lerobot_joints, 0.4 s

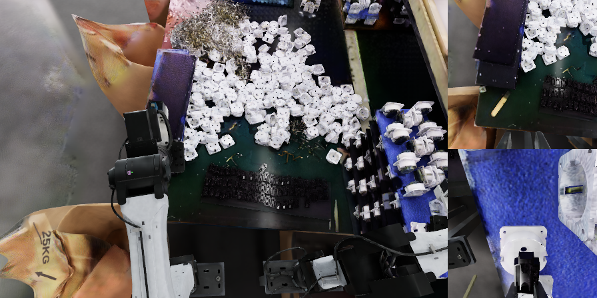R joints -79 87 87 -87 -3 -67, 63 -417 302, 7 -4 -100, -20 -98 3, 15. L joints 7 65 74 -65 5 6, 276 183 353, 55 -1 -83, -1 -100 0, 22. Camera -19 59 982, 43 -2 -90, -4 -100 0
{"right_j1.pos": -78.7, "right_j2.pos": 86.8, "right_j3.pos": 87.3, "right_j4.pos": -87.3, "right_j5.pos": -3.1, "right_j6.pos": -67.2, "right_grip.pos": 16, "left_j1.pos": 7.4, "left_j2.pos": 65.3, "left_j3.pos": 74.0, "left_j4.pos": -65.4, "left_j5.pos": 4.7, "left_j6.pos": 6.4, "left_grip.pos": 23}

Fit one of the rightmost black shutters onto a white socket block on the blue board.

{"right_j1.pos": -78.6, "right_j2.pos": 86.8, "right_j3.pos": 87.1, "right_j4.pos": -87.7, "right_j5.pos": -3.4, "right_j6.pos": -67.1, "right_grip.pos": 11, "left_j1.pos": 7.4, "left_j2.pos": 65.3, "left_j3.pos": 74.0, "left_j4.pos": -65.4, "left_j5.pos": 4.7, "left_j6.pos": 6.4, "left_grip.pos": 23}
